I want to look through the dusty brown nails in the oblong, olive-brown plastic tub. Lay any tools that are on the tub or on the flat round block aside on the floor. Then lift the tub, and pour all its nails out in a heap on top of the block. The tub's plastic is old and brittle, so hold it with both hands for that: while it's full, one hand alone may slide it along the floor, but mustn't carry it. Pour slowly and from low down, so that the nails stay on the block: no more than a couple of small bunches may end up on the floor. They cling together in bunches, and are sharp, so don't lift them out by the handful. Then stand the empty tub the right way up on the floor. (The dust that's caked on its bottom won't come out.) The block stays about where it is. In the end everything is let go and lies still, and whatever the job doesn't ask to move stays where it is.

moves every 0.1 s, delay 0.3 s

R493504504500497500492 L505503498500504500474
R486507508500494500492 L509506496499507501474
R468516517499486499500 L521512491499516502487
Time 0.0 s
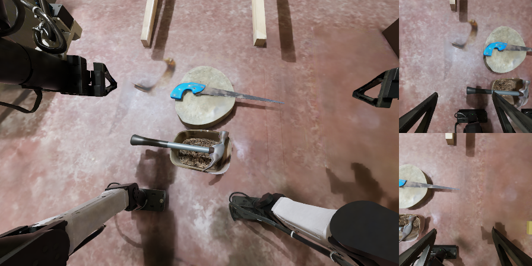C571 R597571294503587549600502492092 L437572308504588547600500490092

R451520525500479498500 L532514486500525503500
R439524528500474498500 L539517483500532504500
R437525528501473498500 L543518483500535504500
R437526528500472498500 L544520483500536504500
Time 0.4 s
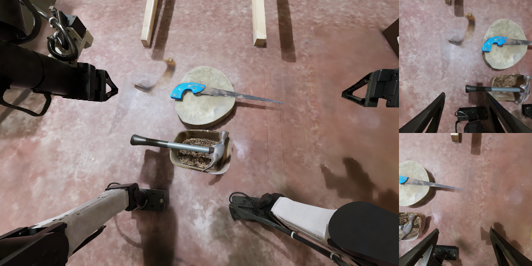C571 R589576300496588547600503504084 L442577305508591541598501480067

R436527528500471498500 L544521483500537503500
R437528530500471498500 L543520482499537503500
R438533531499471498500 L543520482499537503500
R438536531498471499500 L544520482499537502500
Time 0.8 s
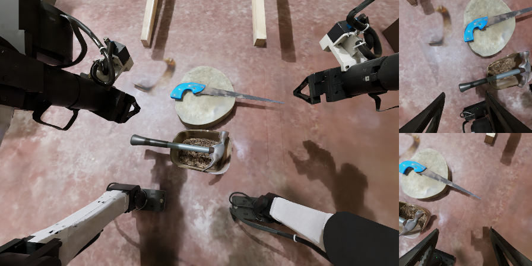C571 R567585311483588544594501535084 L455586298517593533584504447067

R437536530498471499500 L543521481499536502500
R436535530498470499500 L543521481499536502500
R435532531499469499500 L543523481498536502500
R434525535502469500500 L543524482497536502500
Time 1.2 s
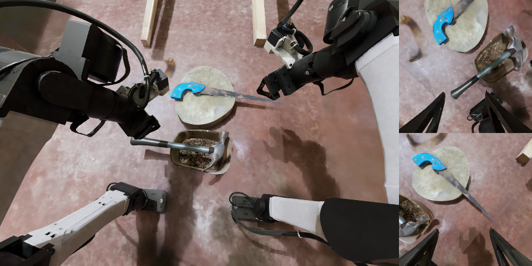C571 R547596322472589535579501562084 L468594292523595522558504419067

R433520538504469501500 L543525481497536502500
R436518536504470502500 L541523481497534502500
R439518532503471502500 L539522481497532501500
R449515525502475502500 L533518485497527501500
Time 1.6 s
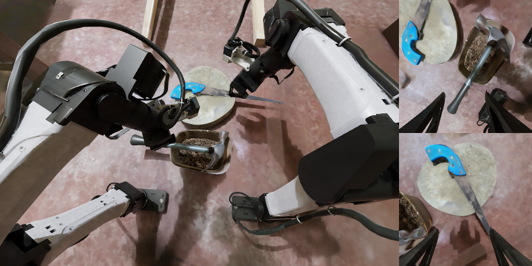C571 R527610332465592520556503583084 L482602286525596510525503403067

R456512520503478503500 L528515487497524500500
R468506514503484503500 L521510491498518499500
R476502510503488503500 L516505493499513498500
R484498505502492503500 L511501495499509497500
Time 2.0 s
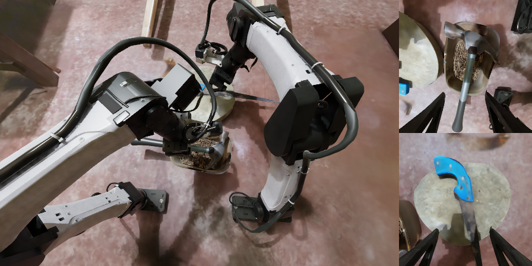C571 R511618342462592510533503594084 L491609280521598499497500400067

R488496502502494503500 L509500497499506497500
R490496500501496503500 L508500498499504497500
R490496500501496503500 L508499498499504497500
R490496500501497503500 L507499498499503497500
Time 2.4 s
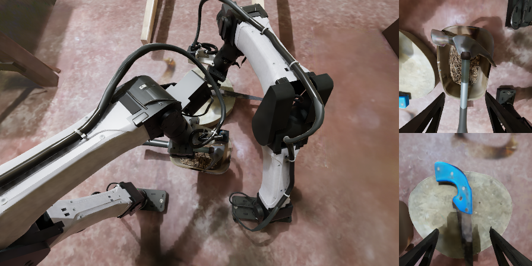C571 R507619345461591509526502597084 L494610279521598497488499401067

R490497500500497503500 L507499498499503497500
R492498500500497502500 L506499499499503498500
R495499500 L504499499
R498500500 L503499500
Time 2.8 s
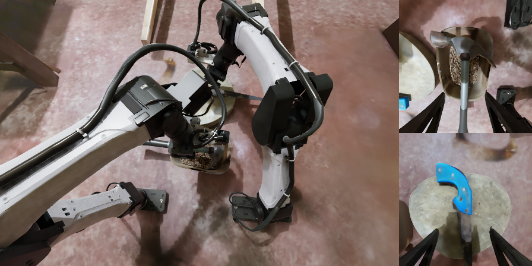C571 R506618345459591509524501597084 L494611279522597496487499401067

L502497501
L502497501
L501497502
L501497502
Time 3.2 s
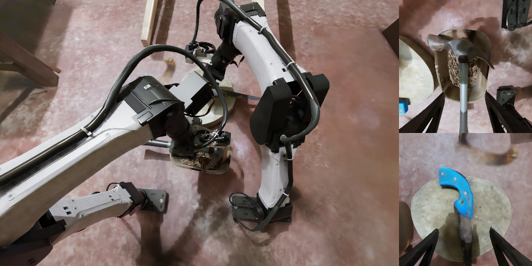C571 R505618345458590508522502598084 L495611278522597494485497401067

L501497502
L501497502
L501498501
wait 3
R498504500 L501505500
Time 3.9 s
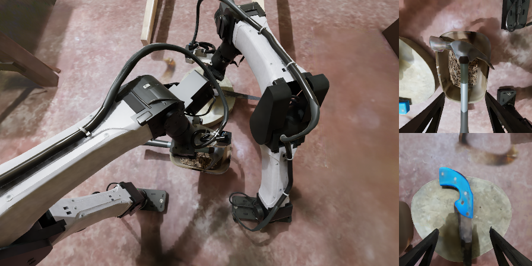C571 R505618345458590508522502598084 L496610279523597495484498401067

R496508500 L503509500
R491520499 L508522500
R487531499499499500500 L509535498
R486539495497499499500 L506545494497499504500
R487540495496500499500 L502547491496498505500
R490536495496501499500 L499541492496498505500
R492531496496502499500 L496536492497497505500
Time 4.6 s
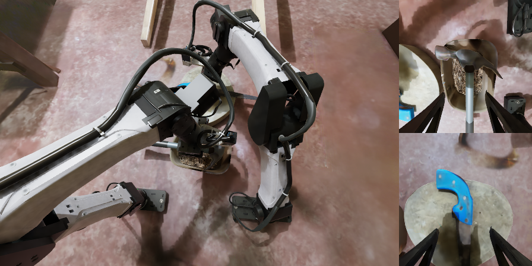C571 R500623346457590509519499598084 L502617281527596497482502402067

R496523496497502499500 L494528493497497504500
R498518496497503499500 L492522493498498504500
R501514496497503499500 L491517494498498504500
R502512496497503498500 L491514494498498504500
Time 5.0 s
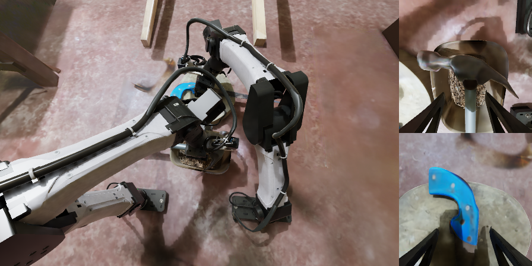C571 R496632346457590508518500598084 L504626280526596496482501402067

R502511496497502498500 L491513495498498504500
R502510497497502498500 L491512495498498504500
R503510497498502499500 L491512495498498504500
R503507498 L491512495498498504500
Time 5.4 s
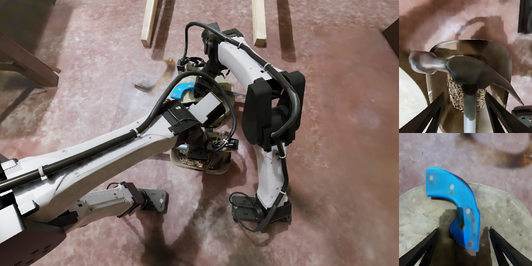C571 R496633346457590508518501598084 L505627280526596496483501402067

R503506497 L492509496499499504500
R502502499 L495505498
L497502500
R502501499 L498501500
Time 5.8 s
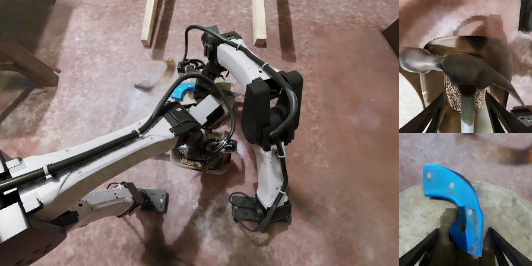C571 R496635345457590506519502598084 L503629278524597495484499401067

R502501499
R502499499499500499460 L499501500500500500460
R502498499499500499460 L499501500499500500460
R501497499500500499460 L500500500499500500460
